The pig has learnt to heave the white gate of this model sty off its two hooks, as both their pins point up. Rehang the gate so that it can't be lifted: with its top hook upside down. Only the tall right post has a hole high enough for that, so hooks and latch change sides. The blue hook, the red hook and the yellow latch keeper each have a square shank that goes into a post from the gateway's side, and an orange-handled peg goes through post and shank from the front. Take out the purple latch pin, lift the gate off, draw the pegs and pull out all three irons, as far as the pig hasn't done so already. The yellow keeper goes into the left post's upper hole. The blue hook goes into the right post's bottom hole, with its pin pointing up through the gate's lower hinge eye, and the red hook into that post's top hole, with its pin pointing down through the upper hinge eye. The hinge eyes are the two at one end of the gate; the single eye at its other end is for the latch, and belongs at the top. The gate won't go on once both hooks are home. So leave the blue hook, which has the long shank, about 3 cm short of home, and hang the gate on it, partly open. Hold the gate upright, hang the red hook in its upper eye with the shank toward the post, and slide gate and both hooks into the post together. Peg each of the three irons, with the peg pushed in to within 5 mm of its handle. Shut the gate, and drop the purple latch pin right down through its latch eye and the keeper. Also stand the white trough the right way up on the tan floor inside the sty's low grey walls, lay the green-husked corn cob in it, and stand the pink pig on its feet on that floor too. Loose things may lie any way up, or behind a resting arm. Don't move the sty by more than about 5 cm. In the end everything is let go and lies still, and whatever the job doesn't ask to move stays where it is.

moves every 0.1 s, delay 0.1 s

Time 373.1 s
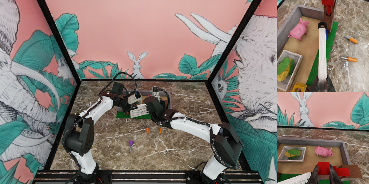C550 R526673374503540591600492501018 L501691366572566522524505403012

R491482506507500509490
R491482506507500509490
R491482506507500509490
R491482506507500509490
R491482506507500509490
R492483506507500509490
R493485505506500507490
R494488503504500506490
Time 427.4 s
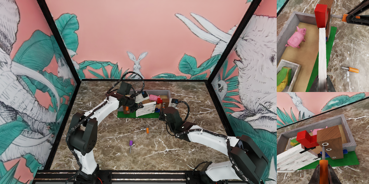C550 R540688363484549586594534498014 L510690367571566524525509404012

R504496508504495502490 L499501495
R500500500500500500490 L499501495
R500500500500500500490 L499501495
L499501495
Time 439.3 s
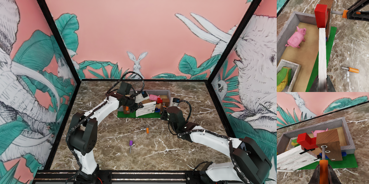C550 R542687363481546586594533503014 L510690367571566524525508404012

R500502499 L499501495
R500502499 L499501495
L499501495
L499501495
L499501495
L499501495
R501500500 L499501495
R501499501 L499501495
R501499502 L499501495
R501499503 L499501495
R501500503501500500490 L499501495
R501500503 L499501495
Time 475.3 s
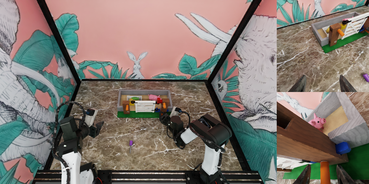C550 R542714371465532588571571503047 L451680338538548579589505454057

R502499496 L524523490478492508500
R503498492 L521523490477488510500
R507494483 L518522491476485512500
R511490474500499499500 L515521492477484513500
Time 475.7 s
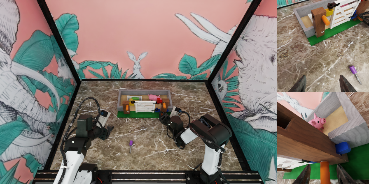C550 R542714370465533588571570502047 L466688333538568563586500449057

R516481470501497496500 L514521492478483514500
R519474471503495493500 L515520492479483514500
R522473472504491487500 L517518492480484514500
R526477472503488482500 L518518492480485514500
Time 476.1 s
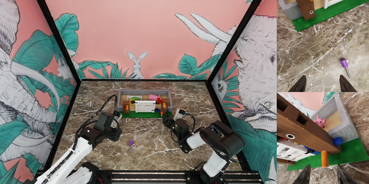C550 R548705362463530588574567508047 L476697328525586544589498454057

R519491478500490484500 L508509496488487510500
R518496476499488482500 L509510494488489510500
R519501472497486479500 L513512491485490511500
R516503474496488483500 L512509493488493510500
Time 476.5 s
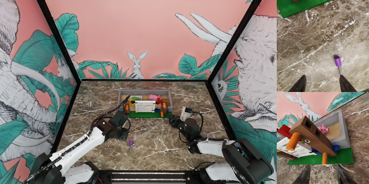C550 R556697357461532586582554518047 L483702326515594530592498461057

R517498473498487482500 L514513491486493510500
R517502470496485479500 L514514488485493510500
R514503475496487483500 L512511491487495509500
R514495475498486483500 L510515490488495509500
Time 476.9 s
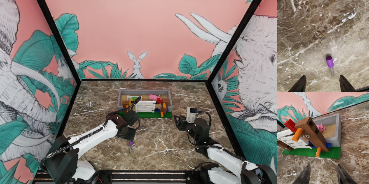C550 R564692351459535584588539526047 L491707324508598517594499465057

R514492475498484481500 L506517489489495508500
R512492478498487485500 L505513490491496508500
R512487477499486485500 L501512492493497506500
R510492475498484484500 L497507495496498505500
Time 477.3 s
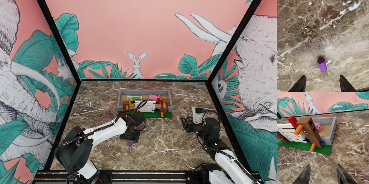C550 R570687346457541581590524536047 L494713322503600508595499468057

R511493476498486486500 L496505497498499504500
R508491477499486488500 L495504498498499505500
R503494478498486490500 L494504498499499505500
R502495480498488491500 L494503497498499505500
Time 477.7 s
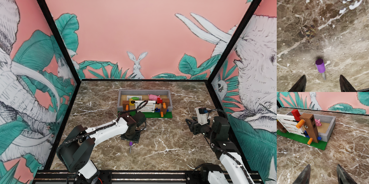C550 R577683342457547577589511543047 L494713322503600508595499469057

R500495482499489493500 L494502497499500505500
R498496484499490495500 L493503497498500505500
R498496486499492497500 L493502497499500505500
R498495488499493498500 L493502497498500505500
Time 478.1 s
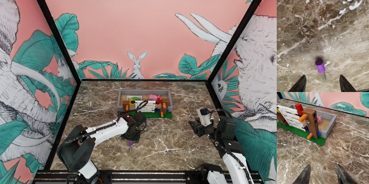C550 R579682339456551574587504549047 L494713322504600508595499469057

R498494489500493498500 L493503496498500505500
R498493489500494498500 L493502496498500505500
R497494490500494498500 L493502497499500506500
R496496491500495500500 L493502497499500506500
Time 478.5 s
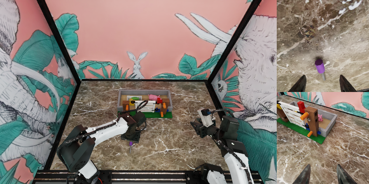C550 R581680337455552573585500552047 L494713322504600508595499469057

R495498493499496501500 L492503497498500506500
R495499494499497502500 L493502496498500505500
R494498494499497502500 L493502496498500505500
R495497495500498502500 L493502497498500505500
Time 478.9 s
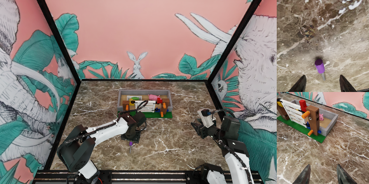C550 R581680336455553572584499554047 L494713322504600508595499469057

R495497495500498503500 L492502497499500505500
R495497496500498503500 L492502497499500506500
R495497496499498503500 L492502497499500506500
R495497496499498502500 L492502497498500505500
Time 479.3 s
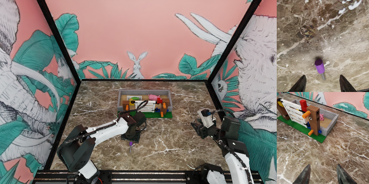C550 R581680336454552572584499554047 L495713322504600508595499469057

R495497496 L493502496498500505500
R495496496 L493502496498500505500
R495497496 L492502497499500506500
R496497496 L492502497499500506500
R496497496 L492502497499500505500
R495497496 L493502496498500505500
R495497496 L493502496498500505500
R495497496 L492502496498500505500
R496497496 L492502496498500506500
R496497496 L492502497499500506500
R495497496 L492502497499500506500
R495497496 L492502496498500506500
R495497496 L492502496498500505500
R496497496 L492502496498500505500
R496497496 L492502496498500505500
R496498497 L492502496498500506500
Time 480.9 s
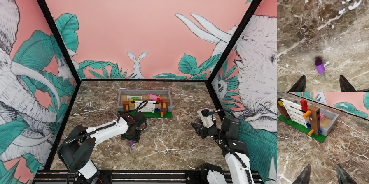C550 R580680336454553571584499555047 L495713322504600508595499469057

R496498497 L492502497499500506500
R496497497 L492502497499500506500
R496497497 L492503497498498506500
R496497497 L492505496498496505500
R496497497 L493508496498491505500
R496498497 L492510497498488505500
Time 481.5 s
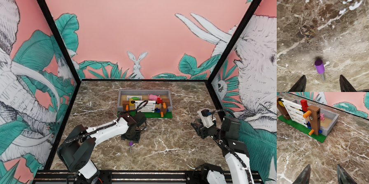C550 R580680336454553571584499555047 L495713322504600508596498471057

R496498497 L491512496498488506500
R496498497 L490514494497487506500
R496498497 L490514495497487506500
R496498498 L490513495497488506500
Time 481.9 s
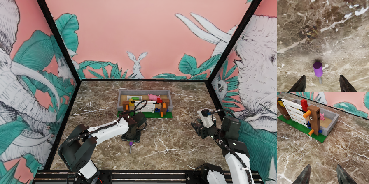C550 R580680336454553571584499555047 L495716323504600508599498483057

R497498498 L490513495497491506500
R498499499 L490514494498494506500
R498499499 L490513494498496506500
R498499499 L490514494498498506500
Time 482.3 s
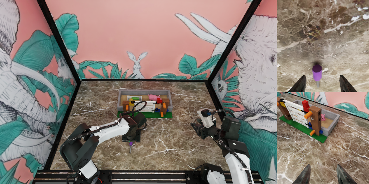C550 R580680335453552571583499555047 L495718323503600508599497490057

L490514495498499506500
L490513495498499507500
L490513495498499507500
L490514495498499506500
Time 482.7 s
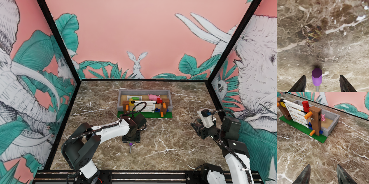C550 R580679335453552571583499555047 L496720323503600508600497491057

L489513494498500506500
L489512494498500507500
L490510494498500507500
L490509495498500506500
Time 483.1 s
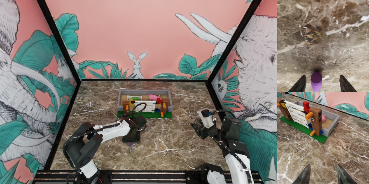C550 R580679335453552571583500555047 L496722323503600508600497491057

L489507494498500506500
L489507494498500507500
L489506493497500507500
L489506494497500507500
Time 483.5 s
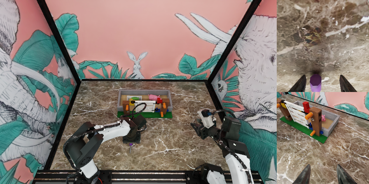C550 R580679335453552571583500555047 L496723323504600508600497491057

L489505494498500507500
L489505494498500507500
L489505494498500506500
L489505494498500506500
L489505494498500507500
L488505493498500507500
L488505493498500507500
